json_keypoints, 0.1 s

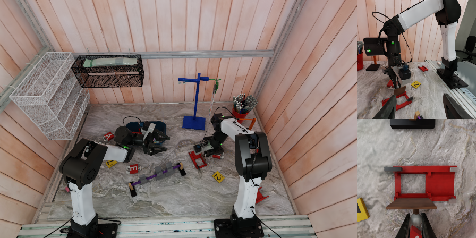R 335 -213 51, -12 33 -93, 93 36 1, 14. L 310 -6 211, -21 -97 6, -96 22 16, 62. Camera -114 -51 893, 64 -2 -77, -3 -100 0
{"right": {"points": [349.1, -253.0, 163.1, 318.7, -219.1, 50.7, 350.6, -206.8, 51.0]}, "left": {"points": [335.3, 111.5, 203.2, 270.5, 3.5, 217.2, 348.9, -14.5, 204.0]}}

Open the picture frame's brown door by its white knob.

{"right": {"points": [351.8, -260.8, 158.3, 323.7, -227.8, 45.4, 352.7, -216.9, 45.6]}, "left": {"points": [335.1, 111.6, 203.0, 269.8, 3.7, 217.1, 349.0, -14.5, 203.6]}}
